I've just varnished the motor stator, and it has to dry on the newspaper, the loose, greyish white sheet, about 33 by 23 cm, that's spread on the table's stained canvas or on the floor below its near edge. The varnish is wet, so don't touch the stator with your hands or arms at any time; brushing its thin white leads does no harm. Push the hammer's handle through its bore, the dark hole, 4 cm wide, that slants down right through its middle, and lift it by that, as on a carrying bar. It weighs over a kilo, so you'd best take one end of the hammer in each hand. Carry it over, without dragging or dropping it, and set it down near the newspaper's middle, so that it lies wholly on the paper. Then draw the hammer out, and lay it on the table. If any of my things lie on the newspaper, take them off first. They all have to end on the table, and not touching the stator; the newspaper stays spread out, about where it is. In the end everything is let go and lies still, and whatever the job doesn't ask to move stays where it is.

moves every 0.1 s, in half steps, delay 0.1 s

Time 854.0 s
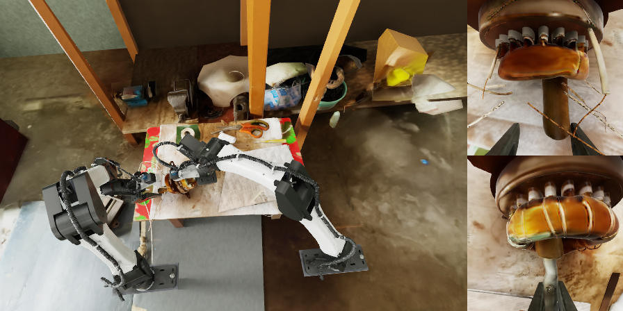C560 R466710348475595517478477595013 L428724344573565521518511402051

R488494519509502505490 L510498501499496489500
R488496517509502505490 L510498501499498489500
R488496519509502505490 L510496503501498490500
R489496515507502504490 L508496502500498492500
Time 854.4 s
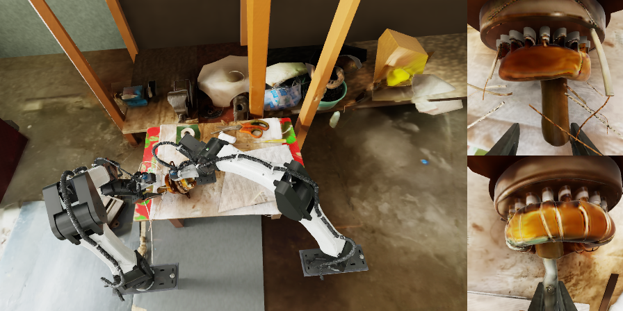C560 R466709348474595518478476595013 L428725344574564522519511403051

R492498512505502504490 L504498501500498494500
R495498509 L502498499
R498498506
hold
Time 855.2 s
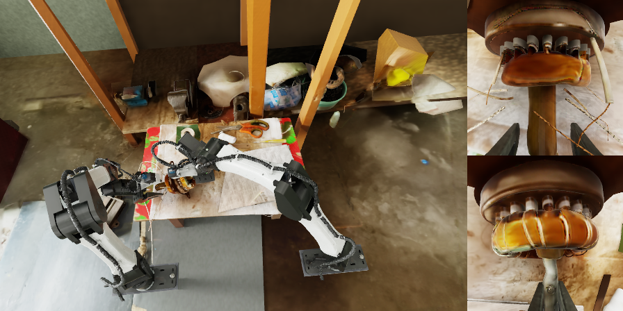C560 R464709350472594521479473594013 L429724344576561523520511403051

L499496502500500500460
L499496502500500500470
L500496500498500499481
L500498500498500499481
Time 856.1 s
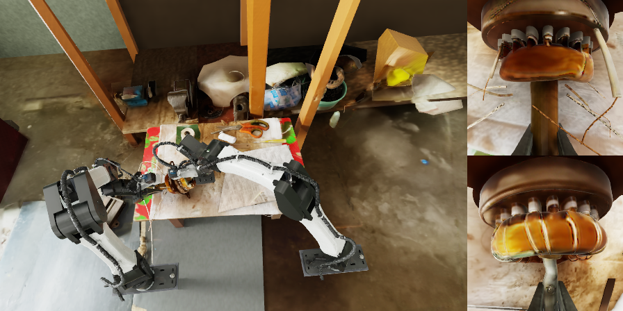C560 R464711350469593519480474595013 L428725344574564522520510403020

R506494500498498527490 L497456503496500526490
R506494502498498527490 L498456501496500526490
R504494501499498518490 L498466501496500520490
R504492501499498510490 L498472499497498511490
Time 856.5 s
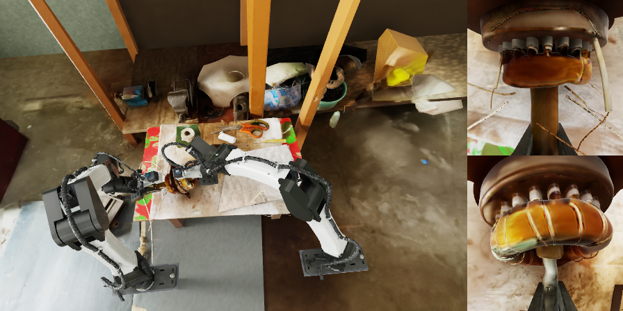C560 R464713350459589518484473595013 L427722344566572521518512402020

R508480500499498510490 L502462501497498511490
R512470502498498514490 L506446502495500515490
R516458503497498518490 L510428503497500518490
R516446501499498518490 L511416503497500518490
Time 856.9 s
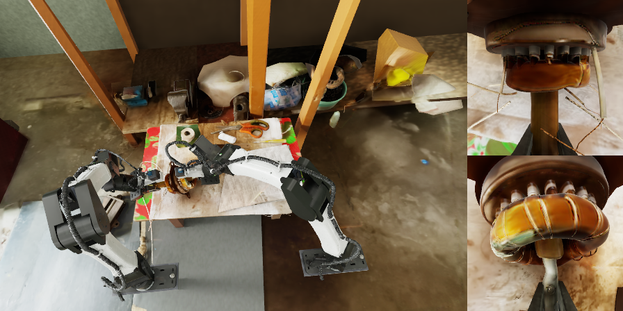C560 R465713350455588516485475596013 L427720344562576519518510402020

R513428498501498517490 L508402500499500516490
R511410499504498516490 L506388502502500515490
R506396500505498512490 L504376501504498514490
R510382501507498511490 L506366502505498510490
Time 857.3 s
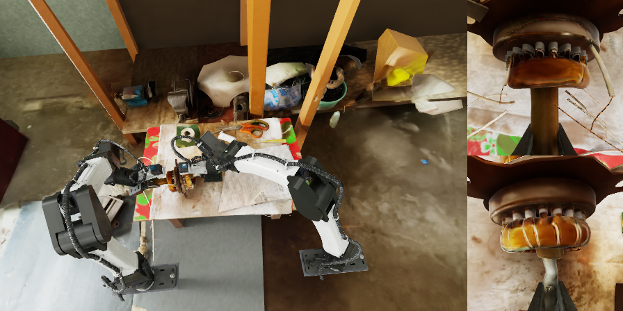C560 R466709350450586513487478597013 L428714344557581515517506402020

R512366502509498511490 L509360505511498505490
R514360502509496511490 L513358506514500502490
R517382499510496509490 L514382502515500500490
R517404499510496507490 L515406500515500498490
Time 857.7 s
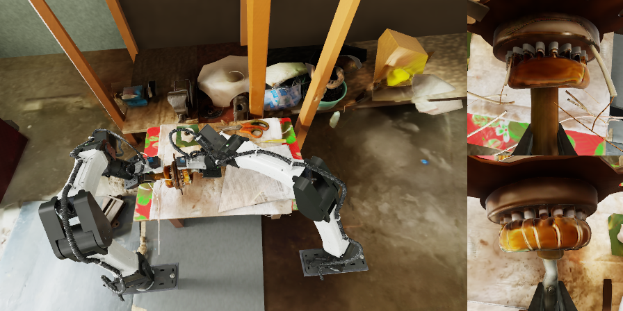C560 R466701351449585513488478597013 L428703345553584513517505401020

R516420496510496507490 L513424498515500498490
R513426498510496507490 L512430502515500498490
R513426500510496509490 L511430503518500497490
R512424502512496510490 L511430505518500497490
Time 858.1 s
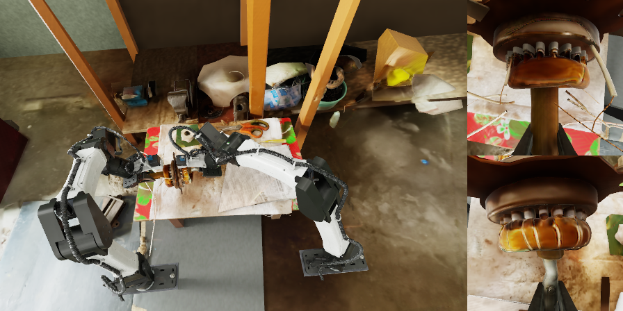C560 R466699350449585512488479597013 L428701344552584512517503401020

R510430503512496508490 L508434507518500497490
R507442504510496507490 L506448508518500497490
R505462506507498504490 L505470510514500496490
R503482505 L503492509509502497490
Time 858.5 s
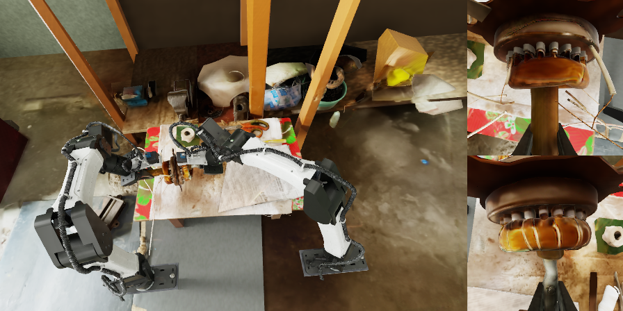C560 R468691350447583515488475596013 L429693343552584516518507402020

R499494504 L500502513507504498490
R497496503 L498504512506504500490
R497498503 L497504511506504500490
R497498503 L497504511506504500490
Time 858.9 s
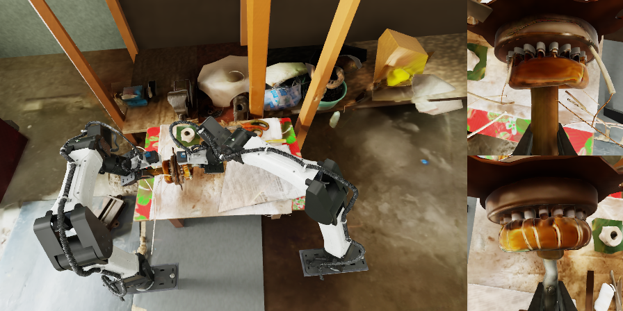C560 R468690350447583516487474596013 L430692343553583517518508402020

R497498503 L497504511506504500490
R497498503 L497504510506504500490
R498498501 L497504510
R496498501 L498506508
L498506506
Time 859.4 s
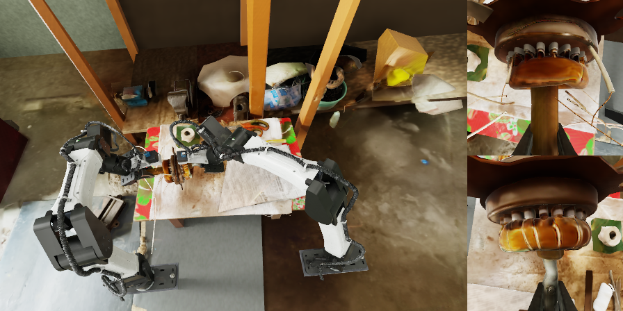C560 R468690350447583516487473596013 L430692344554583517518509402020

R496500499 L497506503
R494500498 L496504499
R495500496 L497504497
R495500496 L497504497
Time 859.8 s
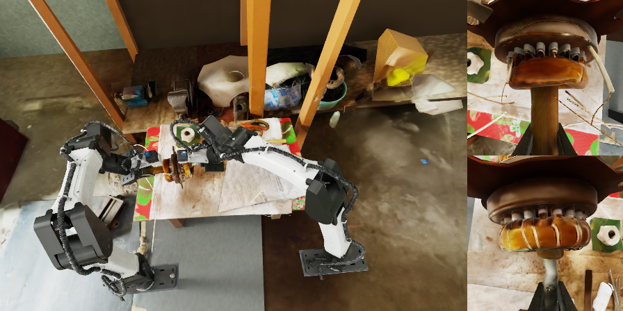C560 R468690351447583516488474596013 L430692345554582518517511402020

R497500497 L497504497
R497500497 L497504497
R517502499 L519506499
R539504501 L541506502
R568506504 L568508504
R588506506 L588510506
R584502507 L583508502497494503490
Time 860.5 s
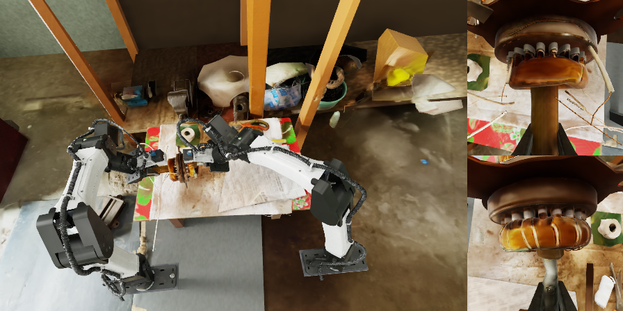C560 R474690351447583516490475596013 L436693346555582517515510402020

R581500508503494503490 L579502503499492504490
R579498509505492504490 L577500500500492506490
R577498507507492504490 L577500500500492506490
R579498507507492504490 L577500500502490507490
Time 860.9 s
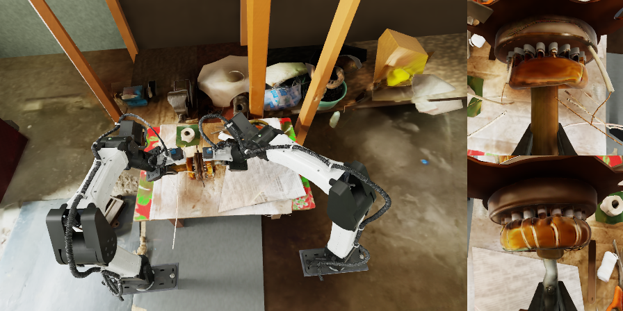C560 R489691353448584515491477597013 L451694348557581515513509401020

R581500508507492504490 L580502499502490509490
R577500509506490506490 L575504500502490509490
R579500509505490506490 L577504500500490508490
R581502508505492504490 L579506501500490508490
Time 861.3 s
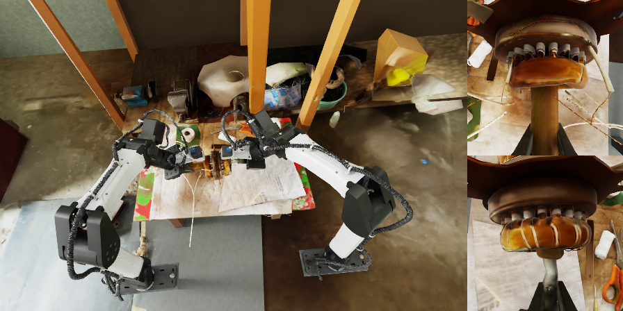C560 R503691354448584516491476597013 L465694349557581516514510401020

R581504508505492504490 L579510501498490508490
R586508507503494503490 L582516504498492506490
R587512510504496501490 L583518508498492506490
R576510511504494501490 L573518507498492508490
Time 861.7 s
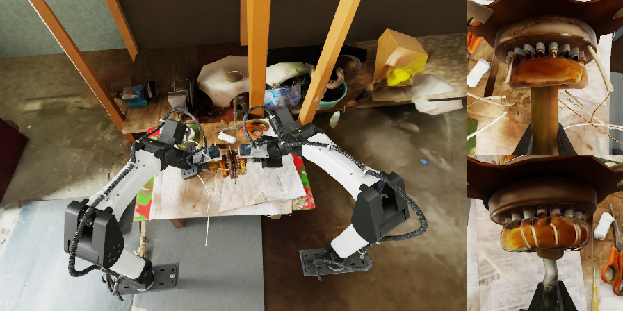C560 R516692355447584515490476597013 L478695350557580517514511402020

R577514509504494501490 L573522507498492508490
R575518508506494502490 L574526506498492508490
R563520505504494501490 L560528502498492508490
R556522502504494501490 L554532500498490508490
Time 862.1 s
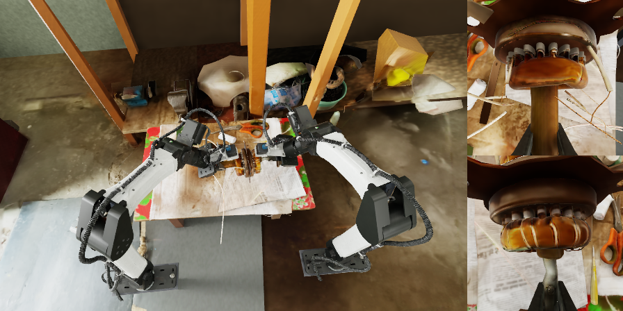C560 R529693357448584515490476597013 L491697352558580517514511402020

R547520504504494501490 L544530499498490508490
R543520503504494501490 L540530500498490508490
R537518501504494501490 L535530500498490508490
R525512501504494501490 L521524498498490508490
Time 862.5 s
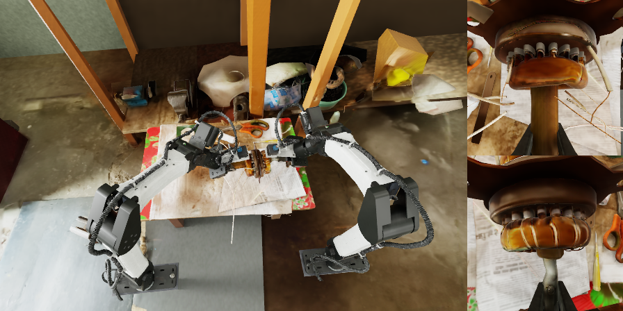C560 R537696358449585516490476597013 L499700353559579517514511402020

R519512499503494503490 L516522496498490508490
R515512498503494503490 L514522496497490510490
R518514497501494502490 L514524496495492509490
R518514497501494502490 L516524496495492509490
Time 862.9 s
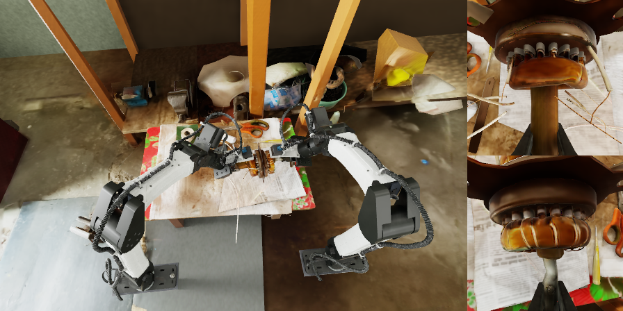C560 R540697359449585516489475596013 L502701354560578518514512402020

R518514497501494502490 L514524494495490509490
R516516496501494502490 L514526494495490509490
R512514495501494502490 L509524492495490509490
R507512496501494502490 L505522491495490509490
